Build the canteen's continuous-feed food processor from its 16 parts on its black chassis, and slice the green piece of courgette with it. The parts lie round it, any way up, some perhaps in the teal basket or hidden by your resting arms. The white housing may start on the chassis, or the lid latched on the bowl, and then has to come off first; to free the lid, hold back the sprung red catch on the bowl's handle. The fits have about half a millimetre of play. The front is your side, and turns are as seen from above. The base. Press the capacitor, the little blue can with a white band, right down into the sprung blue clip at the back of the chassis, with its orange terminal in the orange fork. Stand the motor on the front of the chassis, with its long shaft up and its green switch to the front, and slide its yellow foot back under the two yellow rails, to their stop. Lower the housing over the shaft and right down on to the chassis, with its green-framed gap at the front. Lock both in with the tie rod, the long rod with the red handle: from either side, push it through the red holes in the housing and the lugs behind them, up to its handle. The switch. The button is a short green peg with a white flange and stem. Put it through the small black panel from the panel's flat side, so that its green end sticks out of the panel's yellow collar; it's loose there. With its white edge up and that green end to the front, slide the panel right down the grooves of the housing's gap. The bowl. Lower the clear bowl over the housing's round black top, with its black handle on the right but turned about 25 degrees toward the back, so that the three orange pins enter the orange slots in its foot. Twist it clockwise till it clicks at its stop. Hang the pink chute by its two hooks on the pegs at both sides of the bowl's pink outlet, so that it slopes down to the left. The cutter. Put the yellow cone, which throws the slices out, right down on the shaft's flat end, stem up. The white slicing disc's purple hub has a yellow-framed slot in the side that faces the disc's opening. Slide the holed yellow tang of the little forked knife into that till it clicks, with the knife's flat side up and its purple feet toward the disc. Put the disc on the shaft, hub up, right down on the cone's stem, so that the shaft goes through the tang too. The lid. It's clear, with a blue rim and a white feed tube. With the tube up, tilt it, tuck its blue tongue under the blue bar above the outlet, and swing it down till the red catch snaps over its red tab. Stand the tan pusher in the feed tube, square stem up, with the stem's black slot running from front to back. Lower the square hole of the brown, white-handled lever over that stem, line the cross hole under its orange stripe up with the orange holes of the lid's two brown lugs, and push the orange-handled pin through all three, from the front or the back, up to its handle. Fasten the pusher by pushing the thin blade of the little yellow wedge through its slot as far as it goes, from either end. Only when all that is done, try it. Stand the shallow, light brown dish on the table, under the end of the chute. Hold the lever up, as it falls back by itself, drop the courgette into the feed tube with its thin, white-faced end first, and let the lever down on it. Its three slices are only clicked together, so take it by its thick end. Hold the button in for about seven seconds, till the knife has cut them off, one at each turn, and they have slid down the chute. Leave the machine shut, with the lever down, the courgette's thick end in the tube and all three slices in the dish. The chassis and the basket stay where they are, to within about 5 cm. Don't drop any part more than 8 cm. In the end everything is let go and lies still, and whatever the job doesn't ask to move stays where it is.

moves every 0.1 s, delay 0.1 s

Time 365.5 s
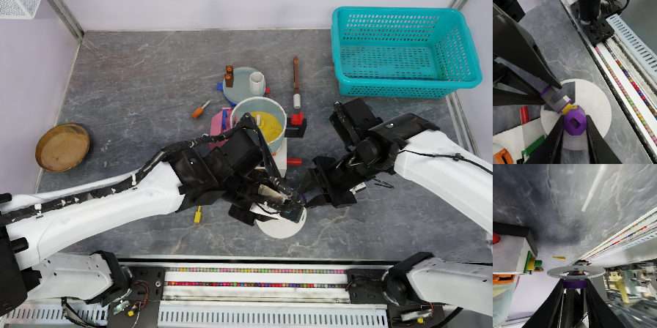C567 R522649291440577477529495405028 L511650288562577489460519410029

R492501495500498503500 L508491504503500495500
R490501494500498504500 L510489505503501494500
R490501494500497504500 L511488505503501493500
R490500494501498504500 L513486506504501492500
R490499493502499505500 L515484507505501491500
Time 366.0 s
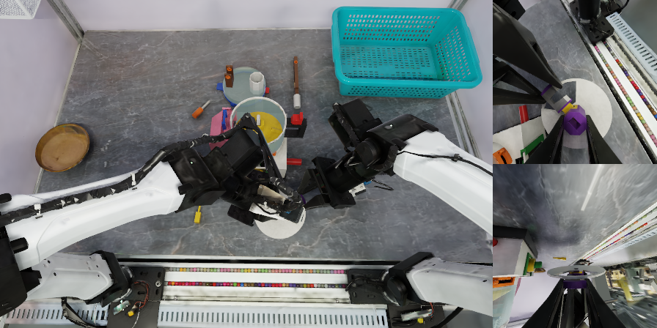C567 R521649291440576477527492404028 L510651288562578489460519410029

R490499494503500505500 L515484507505501491500
R491499495504501505500 L516483507505501491500
R491499497503498504500 L516483509505500490500
R491498499503496504500 L516483510504499490500
R491498500503495504500 L516483511504499490500
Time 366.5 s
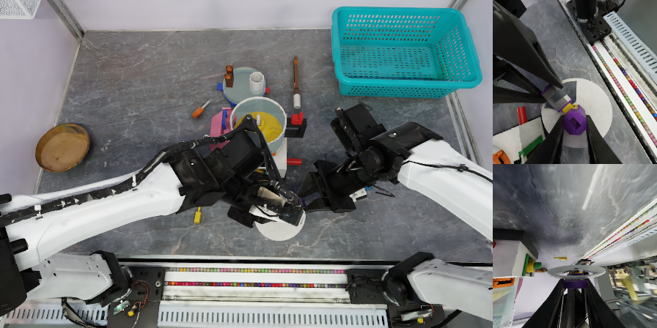C567 R521650290438576479523492403028 L510651287561578488458519411029

R491498500503495504500 L516483511504499490500
R491498500503495504500 L515483511504499490500
R491498500503495504500 L516483510504499490500
R492498499503495504500 L516483510504500490500
R492498499503495504500 L516483509505500490500
R492498499502495504500 L516483509505500490500
R492498499502495504500 L516484509505500491500
R494499499502496503490 L513487507504500492490
R495499500502497502490 L510489506503500494490
R497499500501498502490 L507492505502500495490
R497499500 L505494504502500496490
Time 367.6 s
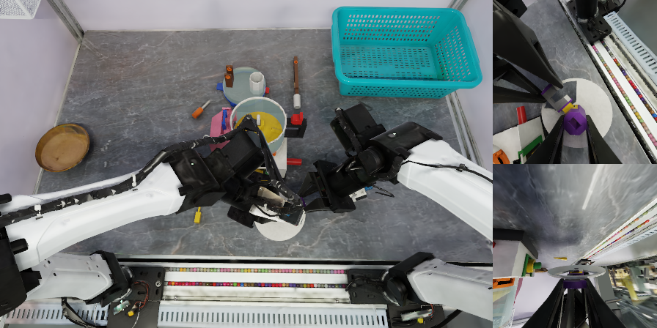C567 R521650290438576479523492403028 L510651287561578488459518411029

R498499501501498501490 L504495503502500497490
R498499501 L502497502501500498490
R499499501501499501490 L500498501500500499490
R500499501 L498500500
R500498501501499500514
R499498500501499500510
R499499500501498500506
R500500501503497500500 L498501499
R500500501503497500500 L498501499
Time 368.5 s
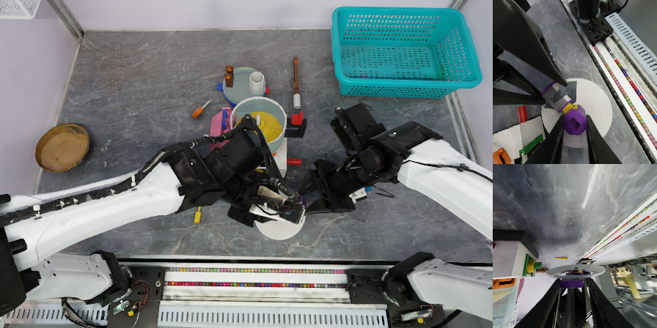C567 R521649290438576479520490403038 L510650287561578489460518410029

R501501500503497500500 L498502499
R501501500503496500500 L498502498
R501500499503496500500 L499502498
R500500499503496500500 L499502498
R500500499503496500500 L499502498
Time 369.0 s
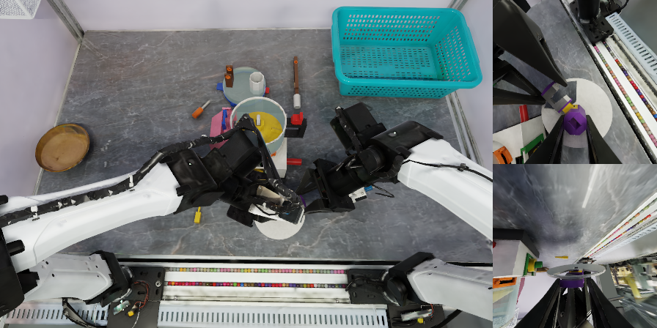C567 R521649290437575479520490403038 L510650287562578489460519410029

R501500499504496500500 L499502498
R501500499504496500500 L499502498
R501500499504496500500 L499502498
R501500500504496500500 L499502498
R501500500504496500500 L499502498
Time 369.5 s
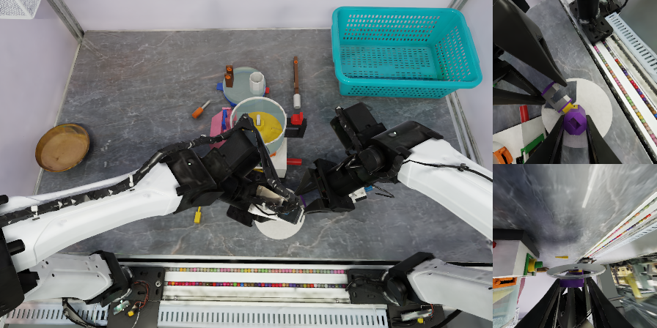C567 R521649290437575479520489403038 L510650288562578489460519411029

R501500500503497500500 L499502498
R501500500503497500500 L499502498
L499502498
L499502498
L499502499
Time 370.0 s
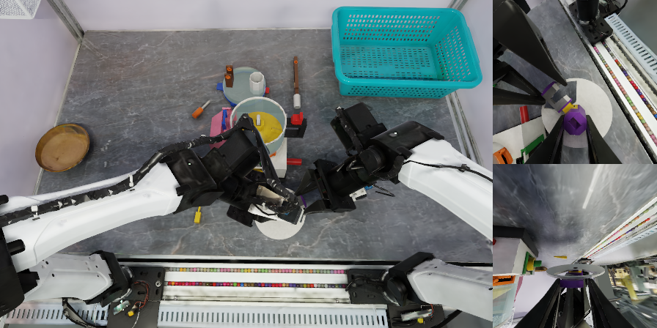C567 R521649290438575479523492403038 L510650287562577489459520411029

L499502499
R499498500 L499502499
R498497500 L499502499
R498497501500495501500 L499502499
R498498502501489502500 L498502499
R498499502501490502500 L498502499
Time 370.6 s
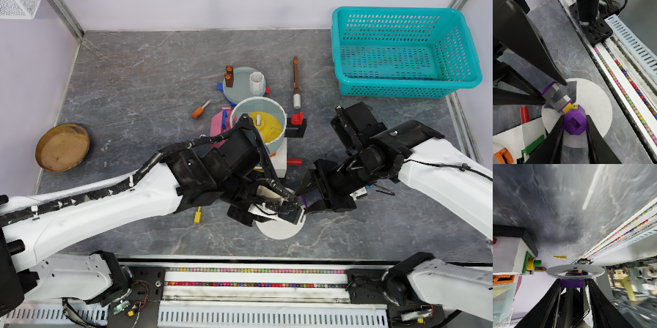C567 R521648290439576478525493404038 L510650287563577488459520411029

R498500502501493502500 L497503499
R498500501501496502500 L497503499
L497503500
L497503499
R499500502 L497503499
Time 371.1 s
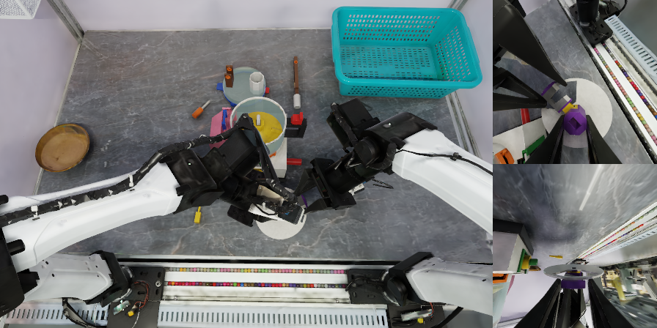C567 R521648290440576474533494406038 L511650287563577488459520411029

L497503499
L497503500
L498502500
L498502499
L498502499
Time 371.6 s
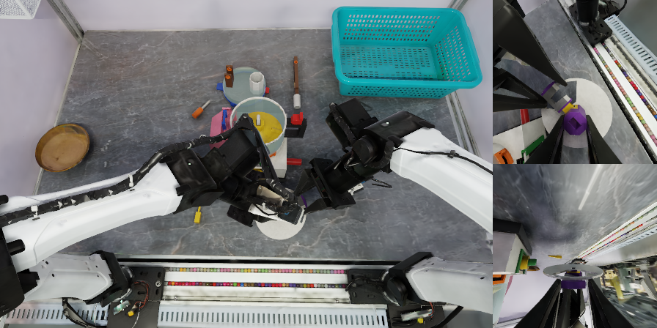C567 R521649290440575473534493406038 L510650287563577488459520411029

L498502500
L498502500
L498502500
L498502500
L498502500
L499502500
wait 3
R499498501
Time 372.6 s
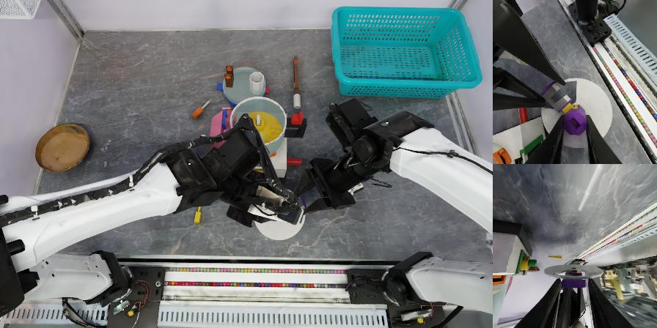C567 R521649290440576473534493406038 L510650287562577488459519411029

R499498501
R499498501
R499498500
R499498500
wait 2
R499498499
R498496498
R498497498
R499497498
R499498497
R499498497
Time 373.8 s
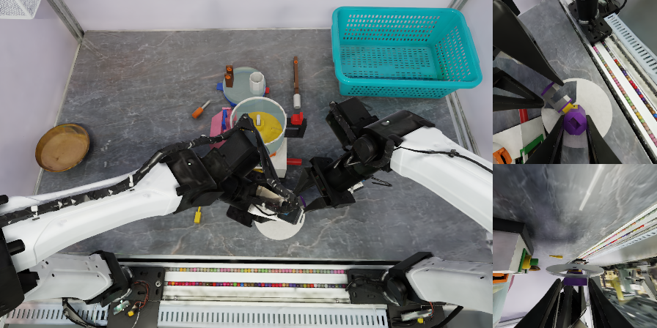C567 R521648290440576474534494406038 L510650287562577488459519411029

R499498497
R499498497
R499498497
R500498497
R500498498
R500499498
R500500498
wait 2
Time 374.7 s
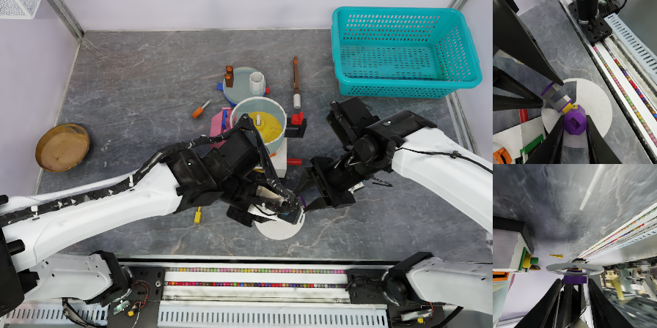C567 R521648290440576474533495406038 L510650287562577488459519411029

R500500499499500500495
R500500499500500500495
R500500499500500500495
R500500500500500500495
R500501500500500500495
R500501500500500500495
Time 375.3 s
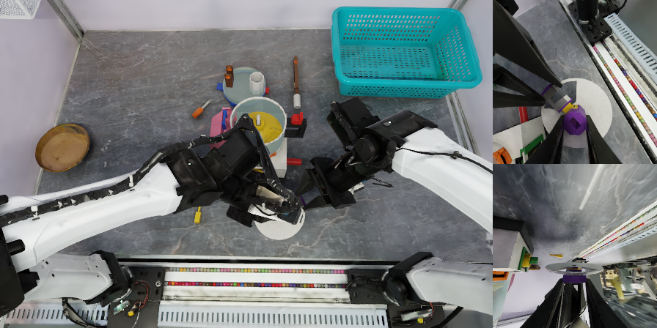C567 R521648290439575474533494406030 L510650287562577488459519411029

R500501500500500500495
R500501500500500500495
R500501500500500500495
R500501500500500500508
hold
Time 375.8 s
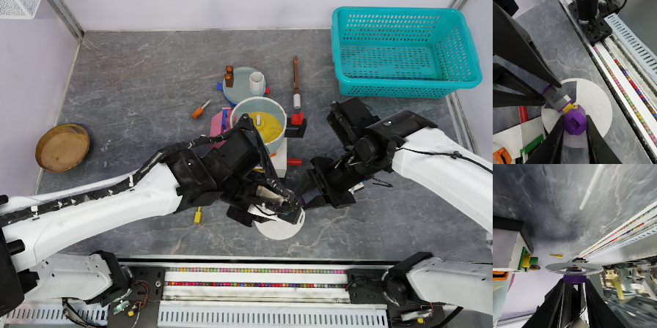C567 R521648290439575474533494406028 L510650287562577488459519411029

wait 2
R500500499
R499500499 L500500500
R498499499 L502497502501500499490
R496499498500499501500 L505494503501500498490
R495499498 L507492504502500496490
R494498497500498502500 L509489505503500495490
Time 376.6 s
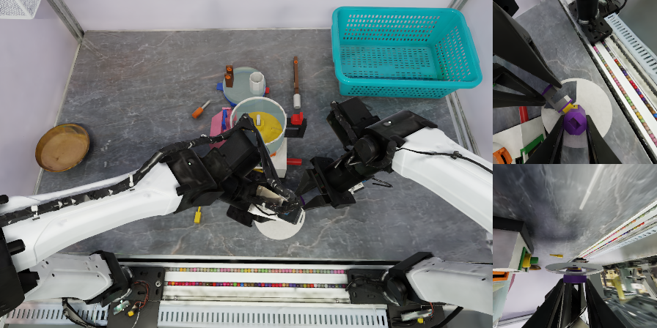C567 R521648290439575474533494406028 L510650287562578488459519411029

R495498497 L508490505503500495490
R495498497 L510488506504501494490
R494498496499499503500 L512486507504501493490
R494498496499499503500 L513485507505501492490
R493498496498498503500 L514483508505501491490
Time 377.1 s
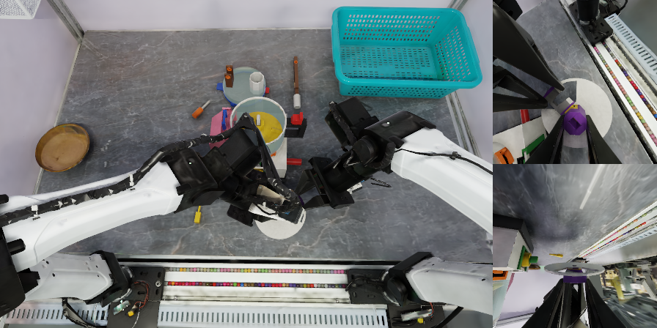C567 R520648290439575474533495406028 L510650288562577489459519411029

R492497495498498504500 L516481510506501490490
R492497494498498504500 L517480510506501489490
R492497494498498504500 L517480509506501489490
R492497494498498504500 L517480509506501489490
R492497494498498504500 L517480509506501489490
R492497494498498504500 L517480510506501489490
R493497494498498503500 L517480510506501489490
R493497494498498503500 L518480510507501489490
R493497494498498504500 L518480509506501489490
R493497495498498504500 L518480509506501489490
R493497495498498504500 L517480510506501489490
R495498495498498503490 L514483509505501491490
R496499496498499502490 L511487507504500493490
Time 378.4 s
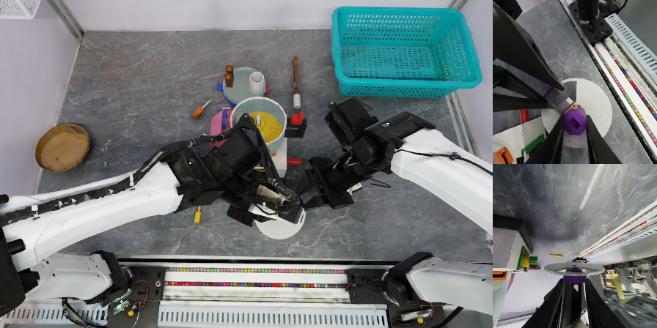C567 R520648290439575474533494406028 L510650288562578488459519411029

R498499497499499501490 L508491504503501495490
R499500498 L505495503502500497490
R500500498499500500490 L502498501501500499490
R501501499499500499490 L498501499500500501490
R501501499500500499515 L498501500
R501501500500500499515 L498501500
R501501500500500499511 L499502499
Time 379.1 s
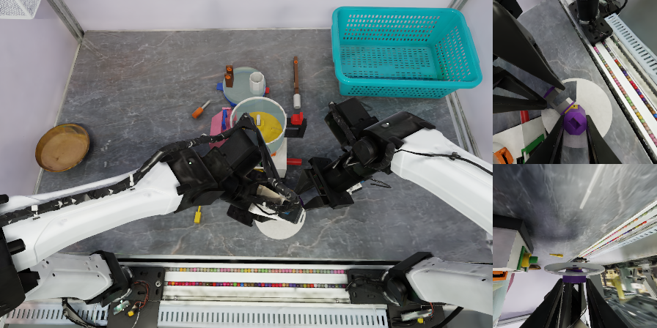C567 R520648290439575474533494406036 L510650288562577489459519411029

R502502500 L498503498
R502502500 L497504498
R502502500 L496504499
R506497502 L496504498
R510492504 L496504498
R512489505 L496504498
R509489506 L496504498
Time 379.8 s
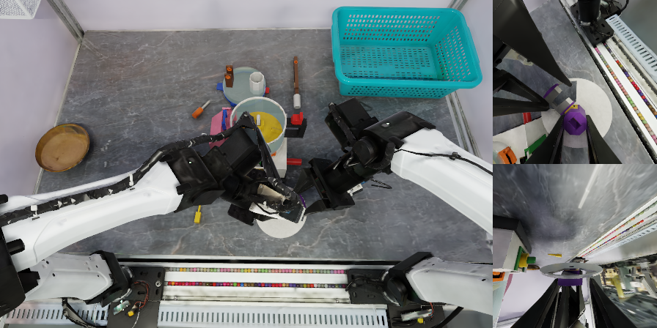C567 R520647289439575473533492406041 L511649288563577489460520411029

R508489507 L497504498
R508490506 L497504498
R509488507 L497503498
R509488507 L498503498
R509488507 L498503498
